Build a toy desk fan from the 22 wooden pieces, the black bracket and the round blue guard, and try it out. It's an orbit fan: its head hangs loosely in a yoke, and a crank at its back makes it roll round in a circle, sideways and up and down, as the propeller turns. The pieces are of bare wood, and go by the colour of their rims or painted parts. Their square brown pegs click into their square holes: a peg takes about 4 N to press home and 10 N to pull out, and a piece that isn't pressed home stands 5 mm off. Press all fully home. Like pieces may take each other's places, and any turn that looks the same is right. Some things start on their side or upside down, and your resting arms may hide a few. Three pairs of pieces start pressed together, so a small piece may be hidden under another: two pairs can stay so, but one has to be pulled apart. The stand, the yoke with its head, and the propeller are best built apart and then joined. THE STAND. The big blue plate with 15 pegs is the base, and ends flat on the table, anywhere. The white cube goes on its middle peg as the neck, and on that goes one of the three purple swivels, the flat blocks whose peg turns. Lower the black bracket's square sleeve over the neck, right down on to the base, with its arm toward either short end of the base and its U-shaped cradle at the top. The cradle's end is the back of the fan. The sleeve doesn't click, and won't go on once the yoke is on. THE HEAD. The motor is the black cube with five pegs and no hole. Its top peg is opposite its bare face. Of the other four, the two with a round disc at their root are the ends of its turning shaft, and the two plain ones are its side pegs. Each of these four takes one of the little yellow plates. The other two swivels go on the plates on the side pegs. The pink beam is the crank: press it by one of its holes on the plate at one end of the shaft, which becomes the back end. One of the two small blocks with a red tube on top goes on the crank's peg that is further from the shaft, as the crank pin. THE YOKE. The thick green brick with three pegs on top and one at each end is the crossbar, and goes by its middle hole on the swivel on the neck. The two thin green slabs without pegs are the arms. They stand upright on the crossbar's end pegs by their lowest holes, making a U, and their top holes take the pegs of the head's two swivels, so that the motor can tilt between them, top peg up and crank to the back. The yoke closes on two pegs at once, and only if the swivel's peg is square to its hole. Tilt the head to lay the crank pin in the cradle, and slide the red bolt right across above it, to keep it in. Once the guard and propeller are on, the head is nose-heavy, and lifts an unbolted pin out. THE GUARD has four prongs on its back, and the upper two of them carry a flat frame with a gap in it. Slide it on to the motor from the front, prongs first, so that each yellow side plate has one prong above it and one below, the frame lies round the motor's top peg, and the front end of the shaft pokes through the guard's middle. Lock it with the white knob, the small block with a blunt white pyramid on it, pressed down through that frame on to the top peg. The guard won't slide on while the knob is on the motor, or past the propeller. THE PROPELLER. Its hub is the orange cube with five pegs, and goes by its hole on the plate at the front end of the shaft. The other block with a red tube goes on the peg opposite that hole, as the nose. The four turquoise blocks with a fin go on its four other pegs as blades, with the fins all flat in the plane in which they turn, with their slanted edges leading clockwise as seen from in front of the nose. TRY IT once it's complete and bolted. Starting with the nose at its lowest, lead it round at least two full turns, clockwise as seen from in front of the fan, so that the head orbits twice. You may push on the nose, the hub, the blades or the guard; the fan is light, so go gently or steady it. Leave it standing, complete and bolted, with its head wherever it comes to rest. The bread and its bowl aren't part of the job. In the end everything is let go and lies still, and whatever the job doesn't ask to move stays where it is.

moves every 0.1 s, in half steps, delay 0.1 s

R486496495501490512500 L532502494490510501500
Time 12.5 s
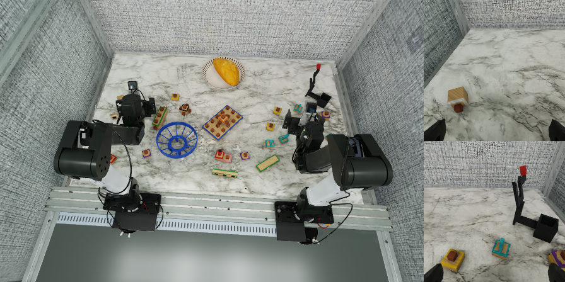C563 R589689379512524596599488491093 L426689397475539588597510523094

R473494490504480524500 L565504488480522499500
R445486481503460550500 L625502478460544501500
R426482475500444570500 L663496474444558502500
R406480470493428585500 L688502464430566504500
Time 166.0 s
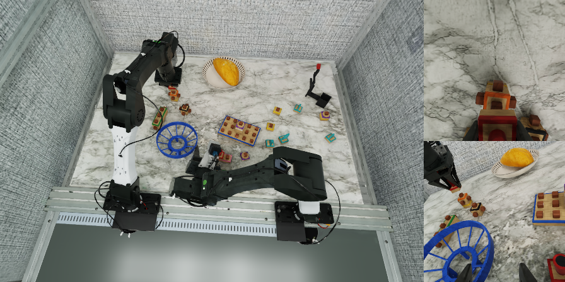C563 R494687338490528596594533500041 L460694419500597523600501495031

L506508502
L506508502
L502506502
L502506502
hold
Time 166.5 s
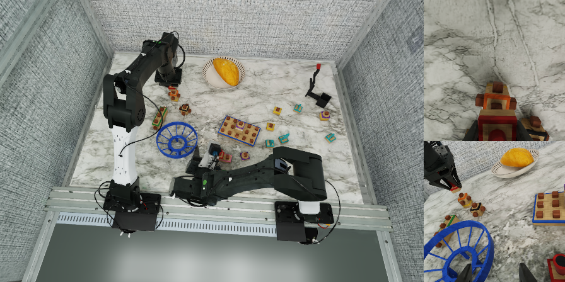C563 R494687338490528596594533500041 L460695419500597522600501494031

hold
L500494502
L498494502
L498494502
L498494502
L498494502
L500494502
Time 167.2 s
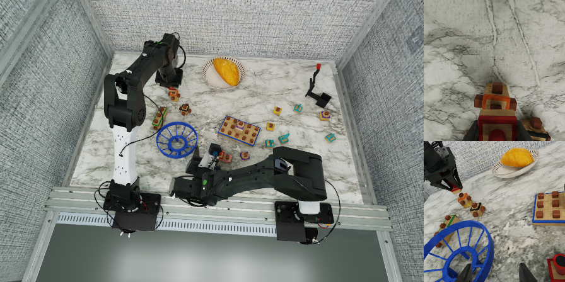C563 R494687338490528596594533500041 L460695419500598522600502493031

L500494502
L500494502
L500496502
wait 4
L496504498502506500490
L494508498502514500490
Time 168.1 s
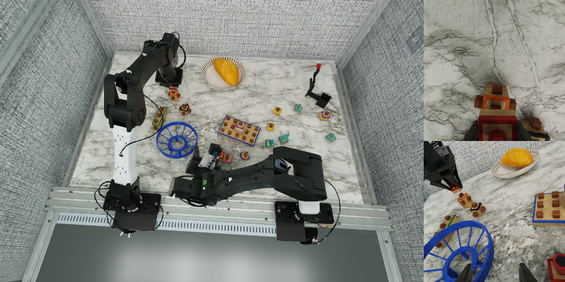C563 R494687338490528596594533500041 L460695420500597523600502493031

L492514497504520500490
L494512494502518500490
L494504496504512498490
L494494502506506498490
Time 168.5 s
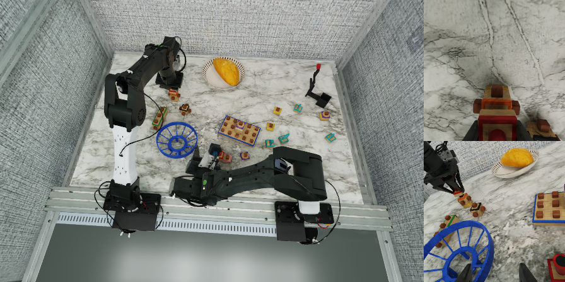C563 R494687338490528596594533500041 L460698419500597523599504484031

L494496498
L494496498
L494496496
L494498496
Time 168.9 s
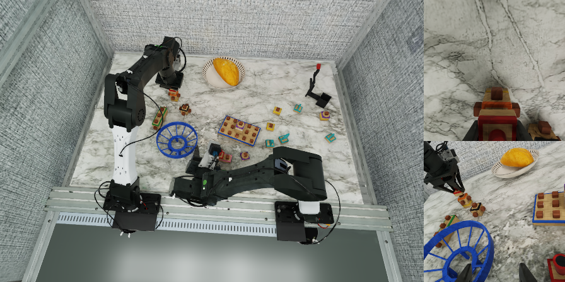C563 R494687338490528596594533500041 L460698420500597524598504483031

L494498494
L494498496
L494496496
L496494500
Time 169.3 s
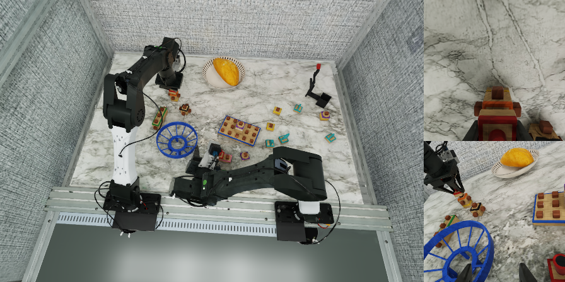C563 R494687338490528596594533500041 L460699419500597524599504483031

L500492500
L502490500
L502494498
hold
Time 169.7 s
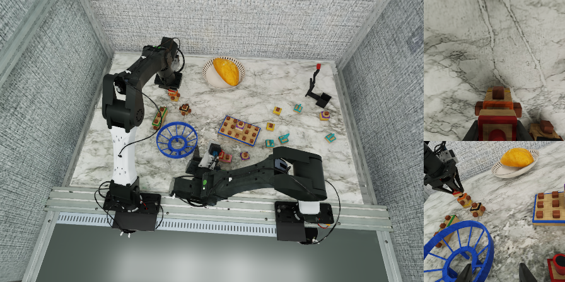C563 R494687338490528596594533500041 L459698419501597525599503483031

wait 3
L506502498
L510500495498502498490
L510500495
L510500495
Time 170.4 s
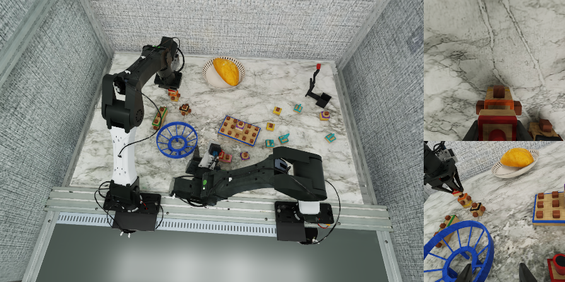C563 R494687338490528596594533500041 L460698419502597525599503483031

L508500495
L508500497
L506500498
hold
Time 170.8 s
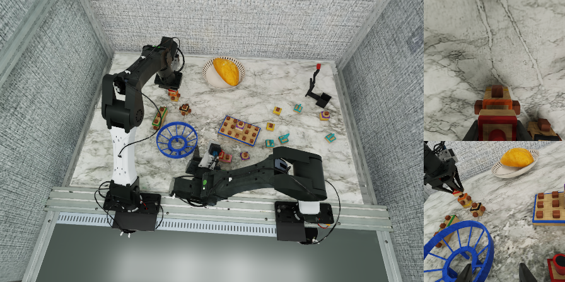C563 R494687338490528596594533500041 L460698419502597524599502483031

hold
hold
hold
hold
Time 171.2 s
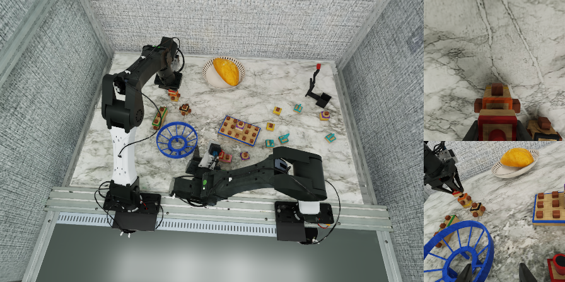C563 R494687338490528596594533500041 L460698419502597524599502483031

L502500504
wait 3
L500502502502500502490
L500502504
L500502504
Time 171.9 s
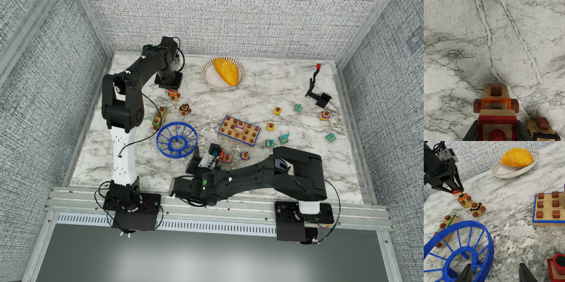C563 R494687338490528596594533500041 L460697419502597524598502483031

L498502504
L498502504
L498502502
hold
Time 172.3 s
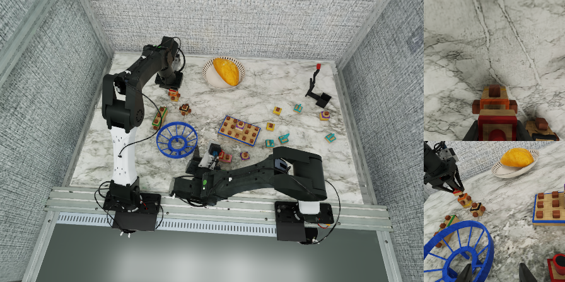C563 R494687338490528596594533500041 L460697419502597525598502482031

hold
L498502500
L498502498
hold
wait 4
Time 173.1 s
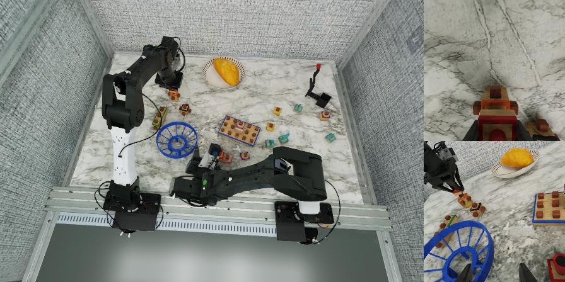C563 R494687338490528596594533500041 L460697419502597525598503483031

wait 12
L494506498
L490508499
L490506499500498500490
L494502502
L494504500
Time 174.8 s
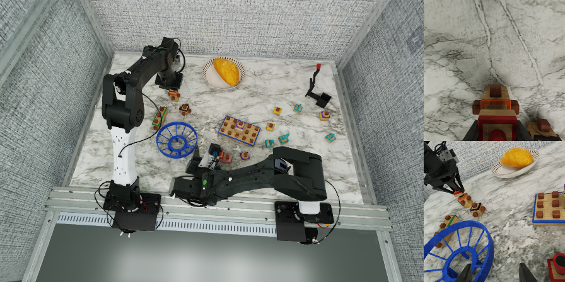C563 R494687338490528596594533500041 L460698419502597524598503483031

L496506500
L496506500
L496506498
L498504502
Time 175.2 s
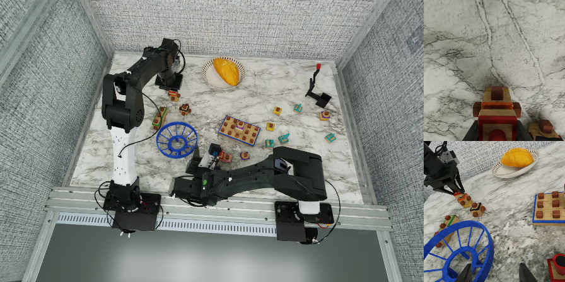C563 R494687338490528596594533500041 L460699418501597524598503483031

L498502504
L498500504
hold
hold
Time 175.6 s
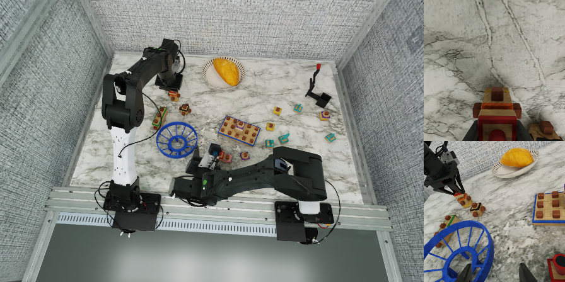C563 R494687338490528596594533500041 L460699419501597525599503483031

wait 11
L500500498502500498490
L502502498504502496490
L502504496
L500506496
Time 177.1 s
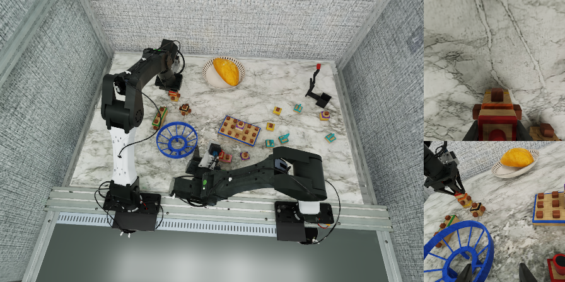C563 R494687338490528596594533500041 L460700419503596527599502483031

L499518490496500500490
L497528484490500501490
L494552468480500503490
L491572452470502506490
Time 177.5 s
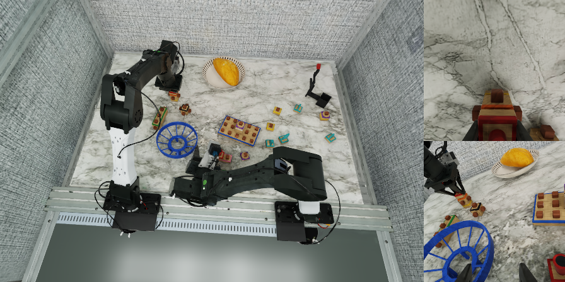C563 R494687338490528596594533500041 L460700419503596527599501483031

L491574450470502506490
L491578446468502506490
L488584441464500508490
L488582443464502508490
L488582443464502508490
L488582443464500508490
L488582443464502508490
L494546466480500503490
L499510492496500500490
L499512492
L499514490
L497514488494500500490
L497516488494500500490
L497516488494500500490
L499516488494500500490
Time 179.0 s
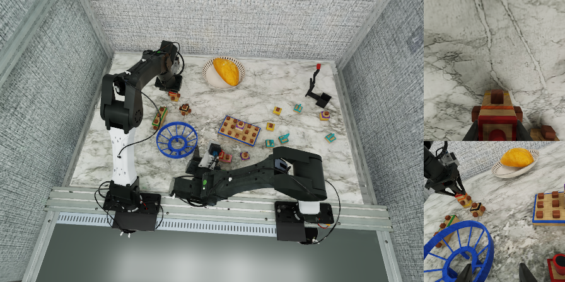C563 R494687338490528596594533500041 L460701419503596527599501483031

L497514488494500500490
L497514488494500500490
R527504510490508497500 L497500488492500501490
R555508521477516491500 L497486488492500501490
R602516532451532489500 L520454475495520492490
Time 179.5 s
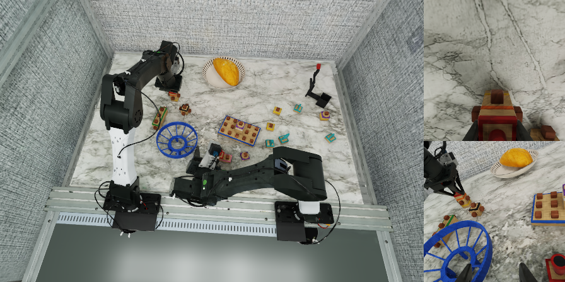C563 R495687338492529595595532498041 L460701419503596527599501483031

R641520539427548491500 L544424463499540484490
R669520537410558500500 L573412451510568469490
R680522527402560510500 L593402442519588459490
R681528515399560524500 L606412435529602450490
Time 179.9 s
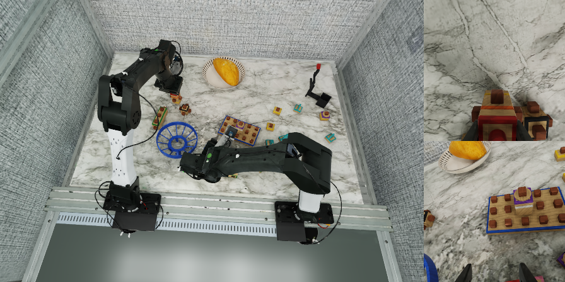C563 R519689350520560577590521461041 L465694411518596521592491461031

R673534507400558534500 L616428438535608446490
R664540500407554546500 L622442440542610443490
R652544494411550558500 L626444440548608441490
R642542495424546571492 L628440436554606436490
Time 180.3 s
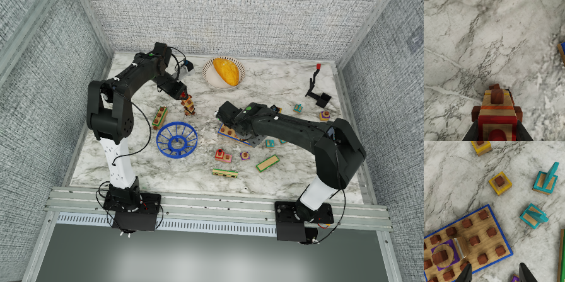C563 R551693359527590535562512422041 L477690400549586515560479423031

R630534504437546580492 L634434433560606434490
R594524502458526567490 L634432431566602430490
R560516504475508552494 L632434427569598425490
R506508502488490535500 L618436432558578436490
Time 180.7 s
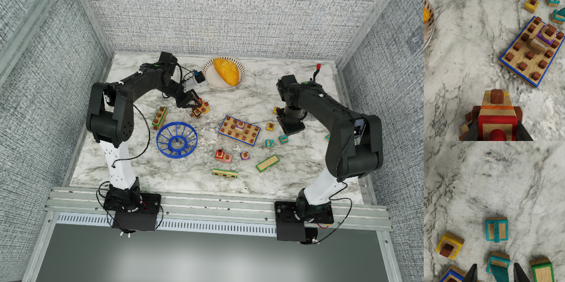C563 R577698362505600507533505406029 L493687388576565502512489401031

R482500501494488524500 L605434443549558447490
R476494502497490516500 L572438465536536462490
R480492501499494512500 L543446481524522472490
R484494499499496510500 L526448492519514479490
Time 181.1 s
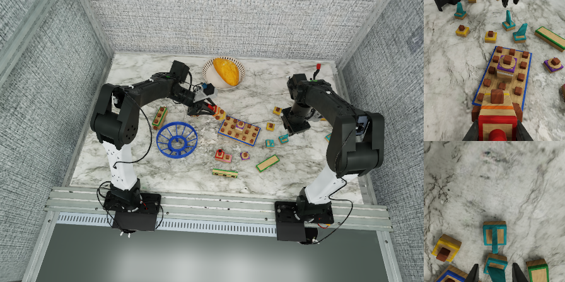C563 R577698363499600505537505407029 L504685380585552493490503401031

R484496497499496510500 L516454497513508483490
R488496499499498508500 L514458495511508485490
R492496501 L512460495509508487490
R496496500 L512466495507506490490
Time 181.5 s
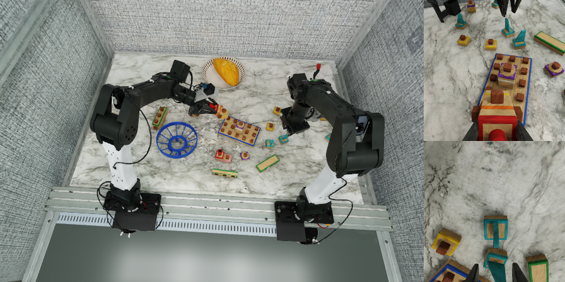C563 R576698363495600505538506408029 L504682380587549493488508401031

L510476497504504494490
L506486500
L504494502
L502496502
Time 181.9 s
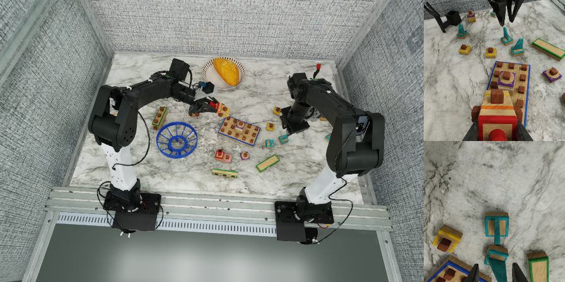C563 R575698363494600504538506408029 L505680380588546493487510401031

L502496504
L500498504
hold
hold
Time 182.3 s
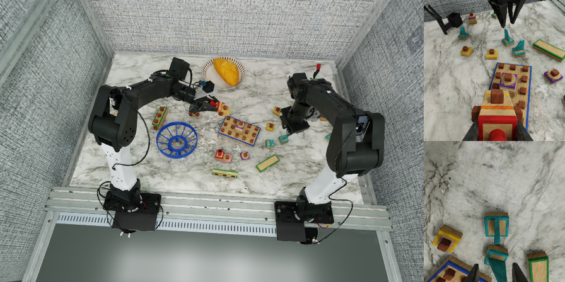C563 R575698363494600504538506408029 L505679380589546493487511401031

L500506498
L500506498
L500504498
L498504500
L498504500
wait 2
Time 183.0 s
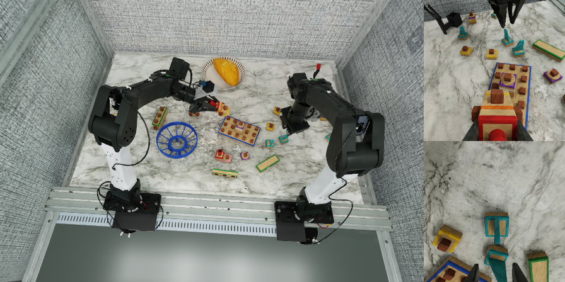C563 R575698363494600504538506408029 L505679380588546493487510401031

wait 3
R502512502
R504524502
R508546501
R510568497
R510570497500500498500
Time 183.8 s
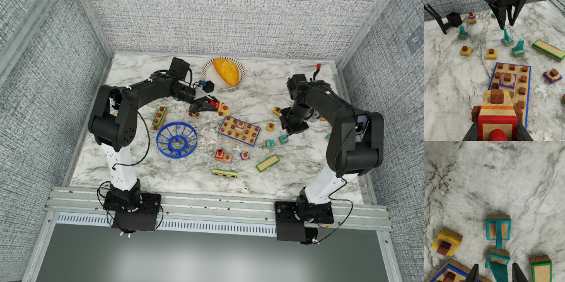C563 R575702362494600504538506408029 L505679380588546493487510401031

R510560503
R509540509506500498500
R509528511506500498500
R506520508
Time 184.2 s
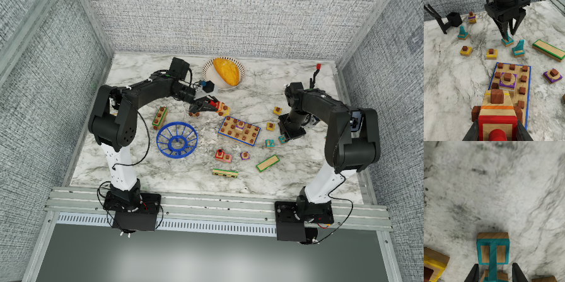C563 R576709362494600505538506408029 L505679380588546493487510401031

R506514502
R506512498
R506512494
R506512494498498498472
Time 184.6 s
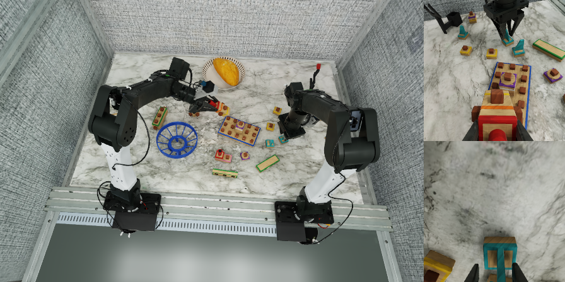C563 R576709363495600506538508408029 L505679380588546493487510401031

R506510494498498500472
R504506498498500500490
R504504498
R502504498
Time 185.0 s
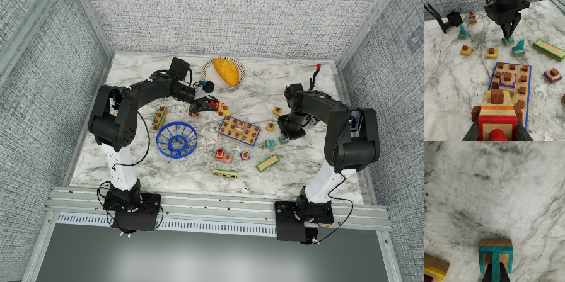C563 R576710362495600505538507408005 L505679380588546493487510401031

R502504500
R502504500
R502504500
R502490500
R502476500
R475428510509484509496
R447382519515466521496
R406356534532440538496
R374350538541420549496
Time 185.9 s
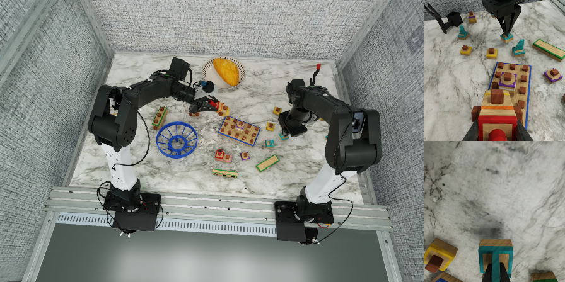C563 R573699366489599510548514413005 L505679380588546493487510401031

R354370529546406555496
R346384530546400557496
R338392536552398557496
R333388545560398558496
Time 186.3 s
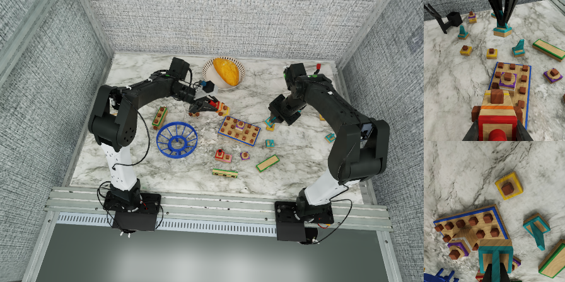C563 R555684370460590516573542446005 L505679380588546493487510401031

R317408554560408554496
R307432556553420549496
R348462544538446536496
R394478533528468526496
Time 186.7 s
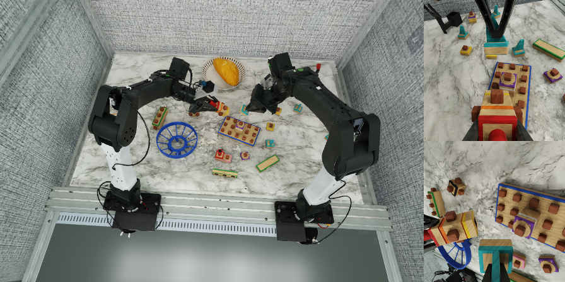C563 R533678377439578514577562485005 L505679380588546493487510401031

R443472522519484521496
R467468520515492517496
R475470512511492513496
R476474508509492511496
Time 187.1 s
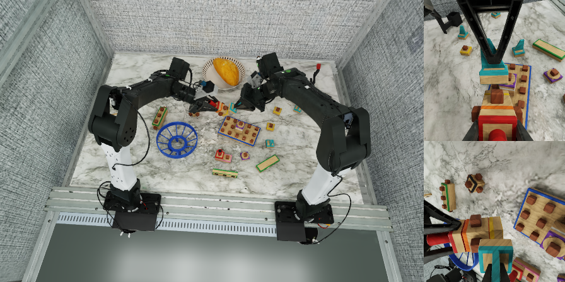C563 R525679379434574514574567495005 L505679380588546493487510401031

R478474505507492512496
R478474505507494512496
R480476507507494512496
R484478507506496508496
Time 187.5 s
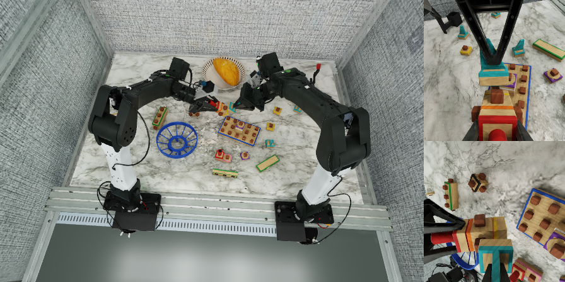C563 R524678379432572514573569497005 L505679380588546493487510401031

R492484506504498506496
R496492502
hold
hold
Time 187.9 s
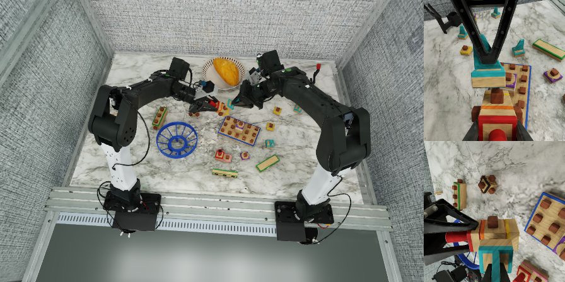C563 R523675381430570514570571500005 L505679380588546493487510401031

hold
R500502494504502500496
R495502488508502499496
R495502482510502499496
R495498484510504499496
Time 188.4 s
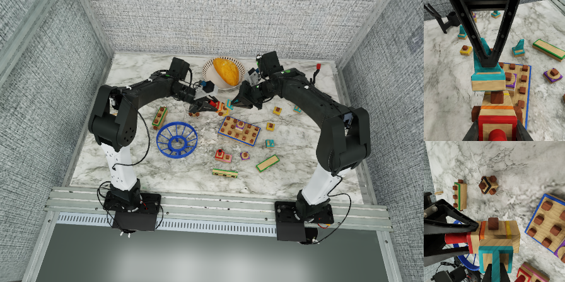C563 R522677379429569514570571501005 L505679380588546493487510401031

R498490494510506499496
R500492500506506500496
R504496500504506498496
R506500498
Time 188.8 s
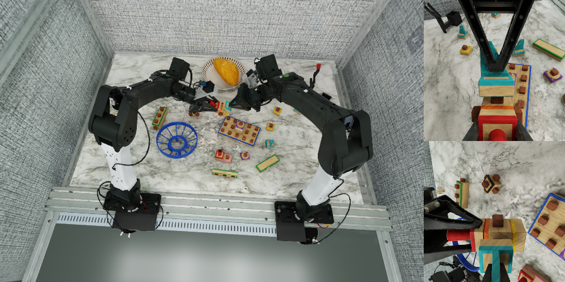C563 R521676379429568517569572504005 L505679380588547493487510401031

R506500496
R506500494
R506500494
R508500494
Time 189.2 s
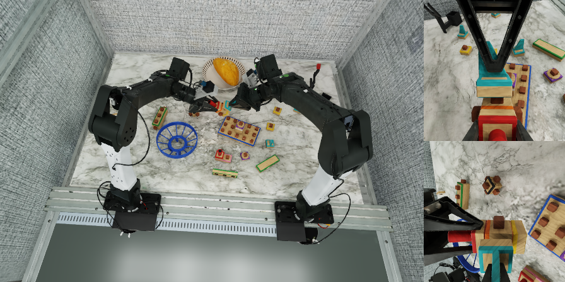C563 R520676380429568518570572504005 L505680380588547493487510401031

R508498494
R504496496
R502496498
hold
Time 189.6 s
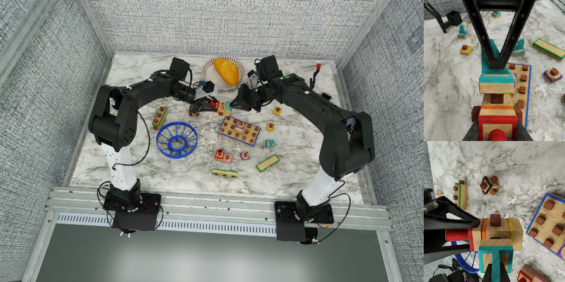C563 R521676379430569519570571503005 L505680380588547493487510401031

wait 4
R500502500
R498504500
R496504500
R496504500
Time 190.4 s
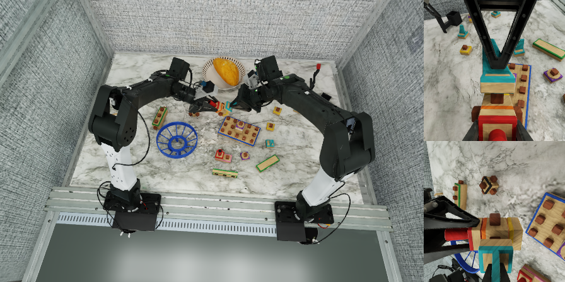C563 R521677379430569519570571502005 L505680380588547493487510401031

R496504502
R496504502
R494504502
R494506502
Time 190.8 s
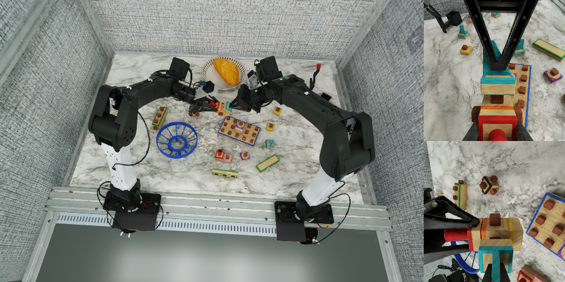C563 R521677379430569519570571503005 L505680380588547493487510401031

R494506502
R496508502
R498508502
R498508502
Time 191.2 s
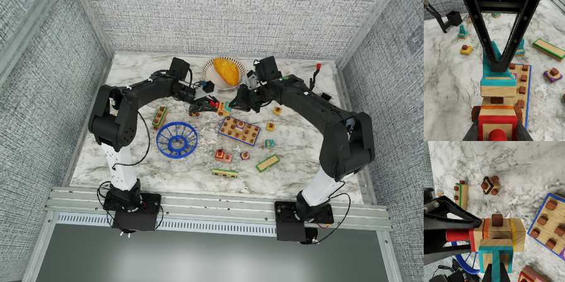C563 R520677379430568519570571503005 L505680380588547493487510401031

R498508502
R498506502
R498506502
R498506502
R500506502
R500506502
R498506502
R498506502
R500506500
R500504500
hold
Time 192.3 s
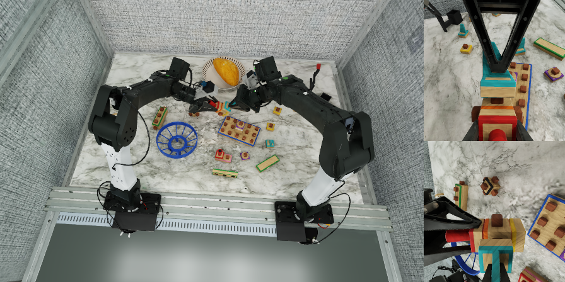C563 R520677379430568520570571503005 L505680381588547494487510401031

hold
L502498498
L502498498
L502496498
L502496498
L502496498
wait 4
R508498499
R512496499
R514494501
R512494501
R510492499 L498502502
